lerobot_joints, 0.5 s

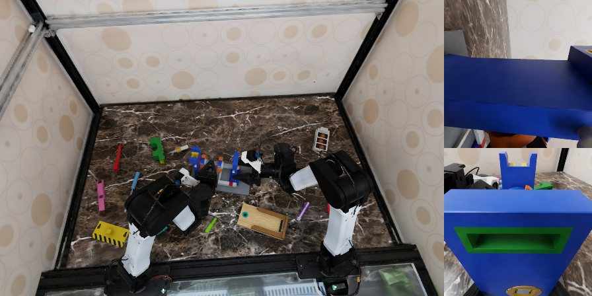R joints 20 113 40 47 -54 -22, 337 -39 72, 22 94 -26, 97 -23 0, 52. L joints -48 118 31 79 -33 -95, 357 54 81, 96 -24 -12, 12 -3 99, 19. Camera -113 46 927, 54 -4 -84, -7 -100 0
{"right_j1.pos": 20.0, "right_j2.pos": 112.9, "right_j3.pos": 40.1, "right_j4.pos": 46.5, "right_j5.pos": -54.4, "right_j6.pos": -21.8, "right_grip.pos": 55, "left_j1.pos": -47.5, "left_j2.pos": 118.1, "left_j3.pos": 30.5, "left_j4.pos": 78.6, "left_j5.pos": -33.0, "left_j6.pos": -95.1, "left_grip.pos": 21}

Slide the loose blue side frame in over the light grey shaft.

{"right_j1.pos": 20.1, "right_j2.pos": 113.0, "right_j3.pos": 40.1, "right_j4.pos": 46.8, "right_j5.pos": -54.4, "right_j6.pos": -21.7, "right_grip.pos": 12, "left_j1.pos": -48.3, "left_j2.pos": 117.0, "left_j3.pos": 28.9, "left_j4.pos": 79.2, "left_j5.pos": -33.9, "left_j6.pos": -95.3, "left_grip.pos": 34}
